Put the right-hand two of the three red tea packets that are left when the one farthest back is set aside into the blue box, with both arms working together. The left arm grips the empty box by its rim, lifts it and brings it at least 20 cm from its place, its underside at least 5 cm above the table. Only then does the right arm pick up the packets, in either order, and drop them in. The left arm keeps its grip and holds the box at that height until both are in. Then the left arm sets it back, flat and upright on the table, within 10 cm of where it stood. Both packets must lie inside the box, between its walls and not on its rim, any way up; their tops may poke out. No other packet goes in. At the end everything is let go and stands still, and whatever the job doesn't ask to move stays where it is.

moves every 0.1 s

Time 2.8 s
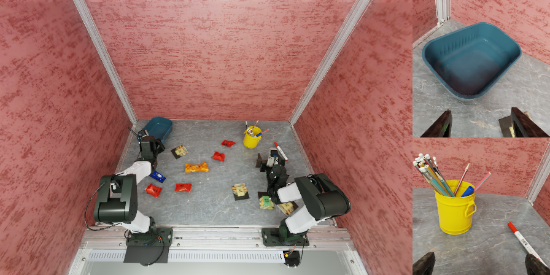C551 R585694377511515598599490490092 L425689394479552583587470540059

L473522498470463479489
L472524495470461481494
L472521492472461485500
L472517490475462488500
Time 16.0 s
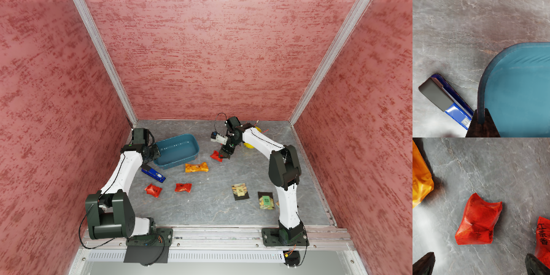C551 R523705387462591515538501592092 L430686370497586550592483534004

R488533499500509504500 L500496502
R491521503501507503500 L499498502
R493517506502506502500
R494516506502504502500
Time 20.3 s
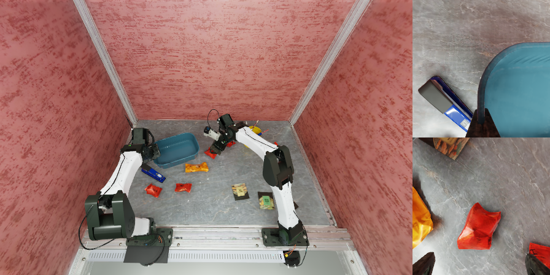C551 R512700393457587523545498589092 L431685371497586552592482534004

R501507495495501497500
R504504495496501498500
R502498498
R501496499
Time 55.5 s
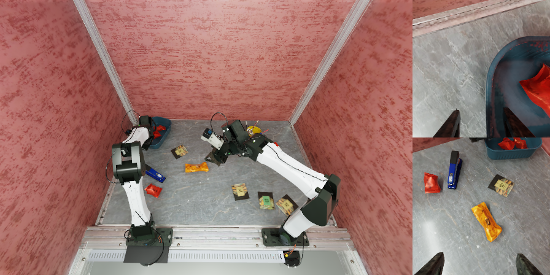C551 R503660356436571530544501590073 L404706402459586529532483593045

L535419476
L527434477
L518455477
L510479479495499501500
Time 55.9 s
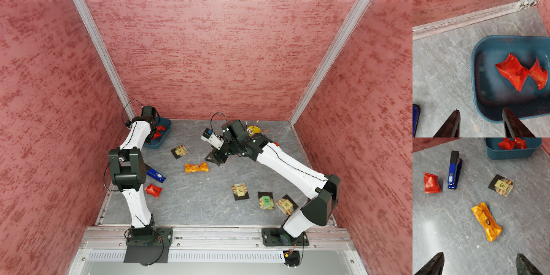C551 R503660356436571530544501590073 L412687399459585534533479592045

L506490484495499501500
L503491488497500501500
L503490492
L504489494
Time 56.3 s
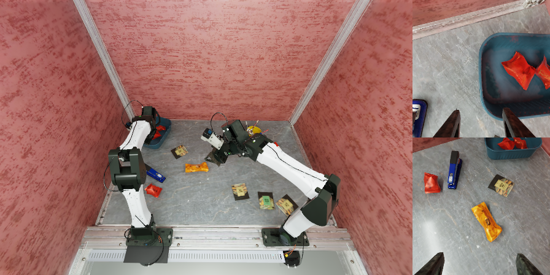C551 R503660356436571530544501590073 L412688397459586530532482593045

L504489494
L504489494
L504489494
L504489494
L504489494
L504489494
L504489494
L504489494
L503489495
L502491497
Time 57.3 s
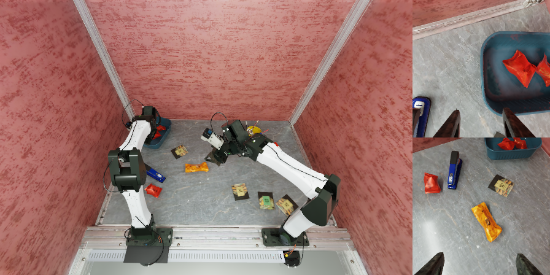C551 R503660356436571530544501590073 L413686396458586530532483593045

L501494499
L500497500
L500498500
L500498501
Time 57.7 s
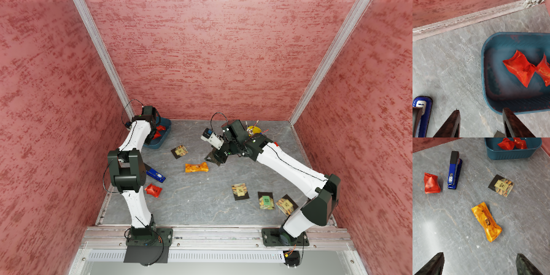C551 R503660356436571530544501590073 L413686395458586530532483593045

L500498501
L500497501
L500498501
L500497501
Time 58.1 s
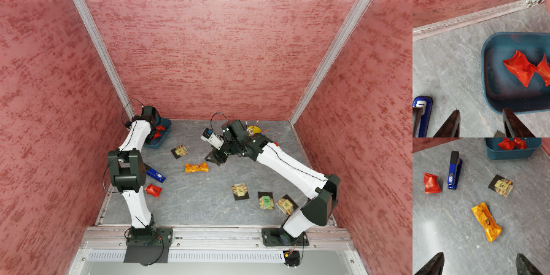C551 R503660356436571530544501590073 L413686395458586530532483593045

L500498501
L500498501
L500497501
L500498501
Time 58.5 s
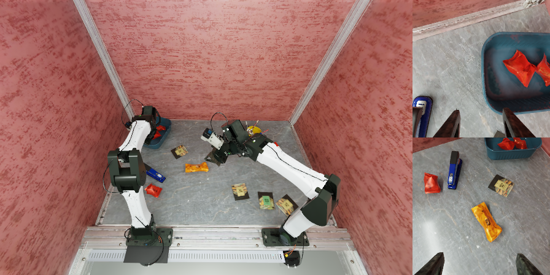C551 R503660356436571530544501590073 L413686395458586530532483593045

L500497501
L500497501
L500497501
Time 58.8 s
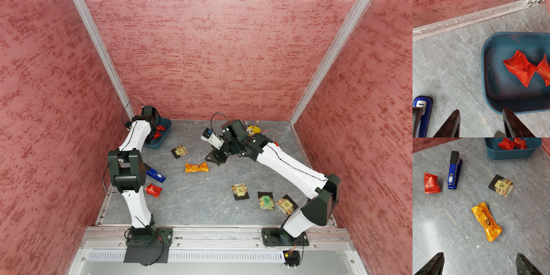C551 R503660356436571530544501590073 L413686395458586530532483593045

L500498501
L500497501
L500498501
L500497501
L500498501
done
